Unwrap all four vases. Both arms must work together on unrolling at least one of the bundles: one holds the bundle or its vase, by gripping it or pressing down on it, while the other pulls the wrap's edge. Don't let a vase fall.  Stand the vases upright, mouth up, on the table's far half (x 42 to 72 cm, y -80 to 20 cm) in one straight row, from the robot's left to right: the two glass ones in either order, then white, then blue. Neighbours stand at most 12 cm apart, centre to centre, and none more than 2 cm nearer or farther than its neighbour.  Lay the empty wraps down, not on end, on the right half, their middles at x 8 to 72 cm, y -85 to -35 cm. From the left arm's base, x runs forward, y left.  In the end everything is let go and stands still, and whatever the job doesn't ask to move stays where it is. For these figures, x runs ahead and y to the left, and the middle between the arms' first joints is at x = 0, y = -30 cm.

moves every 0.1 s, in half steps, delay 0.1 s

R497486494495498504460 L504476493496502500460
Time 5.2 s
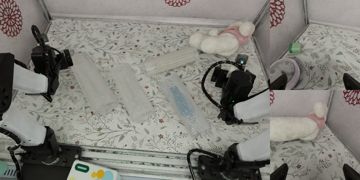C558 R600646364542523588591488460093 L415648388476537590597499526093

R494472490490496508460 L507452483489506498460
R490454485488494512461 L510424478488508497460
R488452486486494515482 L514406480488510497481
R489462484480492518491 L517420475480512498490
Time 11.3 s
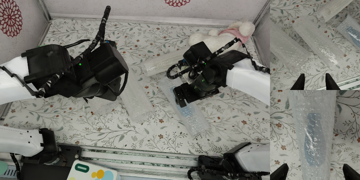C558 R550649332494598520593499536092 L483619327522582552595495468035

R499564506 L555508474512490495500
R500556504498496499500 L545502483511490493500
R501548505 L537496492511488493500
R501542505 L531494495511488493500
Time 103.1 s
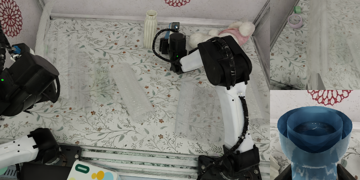C558 R546663425502531595600499498071 L434615326489573568598495521004

R494458478508500502500
R494442455508500502500
R497436442506500501500
R496414444510502503500 L510474511499504502496
R492406447511502504500 L520448521500510504496
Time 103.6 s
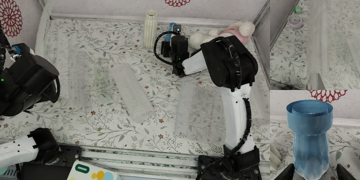C558 R547661419502533594600498499071 L434615326489573568598495521004

R496416440510504503500 L531424530500514504496
R498438452505504503500 L530442525500516504496
R504432438501506503500 L538436527497522505496
R510420420496508502500 L547424530496528507496
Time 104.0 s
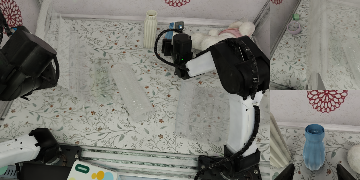C558 R547650411502529596600498499071 L438604331491572569599497516004

R516416407494508503500 L554426530497534505496
R513412415494510503500 L557450522497536505496
R516432421491510504500 L551476512496538507496
R516476442487508502500 L540484507498528503496
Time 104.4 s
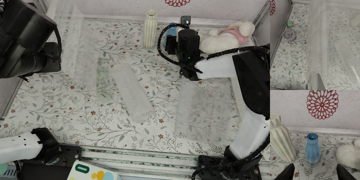C558 R548635400503529596600499497071 L444595335496573568600501504004

R519486437484508500500 L544482508501530498496
R520482431482510499500 L553482508502534497496
R520466419484510500500 L562480509501540494496
R531454416488512500500 L570476511501544494496
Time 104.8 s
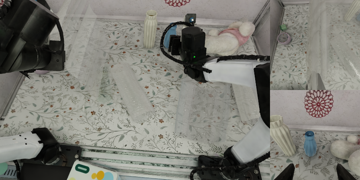C558 R550628391506534594600499494071 L450593336505574567599503489004

R544466414487516502500 L576476513501546494496
R550488420484516500500 L573478513503544495496
R561506424484520500500 L575480512504544493496
R572516426483522501500 L573478510504544493496
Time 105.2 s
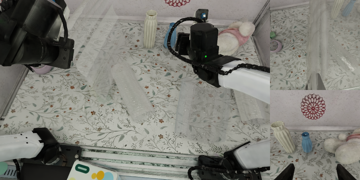C558 R554619381509535593599500490071 L458593337516575564596503472004

R579520428485524503500 L571474509505544491496
R586516430486526504500 L573470510505544491496
R587514431489526503500 L573472510505544491496
R586516430489526503500 L575472512503544490496
